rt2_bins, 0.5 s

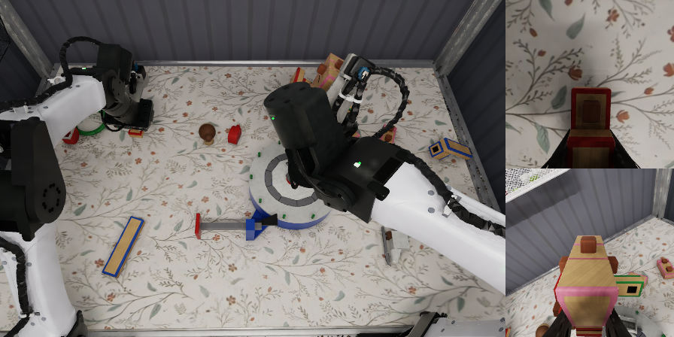R 376 -123 283, 91 -24 -33, -35 -88 -33, 31. L 512 263 38, 37 -4 -93, -13 -99 -1, 31. Camera 3 4 709, 49 -2 -87, -1 -100 2

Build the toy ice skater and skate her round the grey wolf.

0 128 128 128 128 128 128 255 109 88 140 159 131 87 255
